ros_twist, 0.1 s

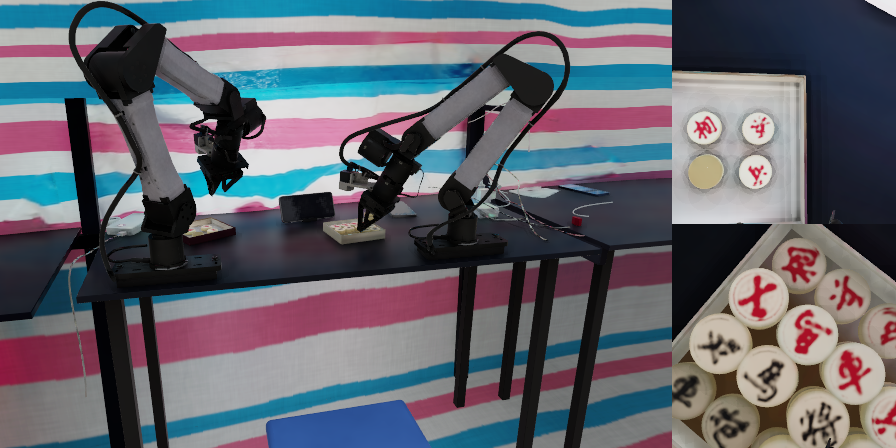R 141 -129 35, 33 37 -87, 75 -66 1, 34. L 245 206 117, 52 18 -83, 47 -87 11, 31. Camera -940 205 377, 93 -23 -29, -24 -97 0

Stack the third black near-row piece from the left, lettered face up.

right_twist: {linear: {x: -0.003, y: -0.008, z: -0.017}, angular: {x: -0.08, y: 0.14, z: 0.00}}
right_gripper: {position: 0.033}
left_twist: {linear: {x: 0.000, y: 0.000, z: 0.000}, angular: {x: 0.00, y: 0.00, z: 0.00}}
left_gripper: {position: 0.031}
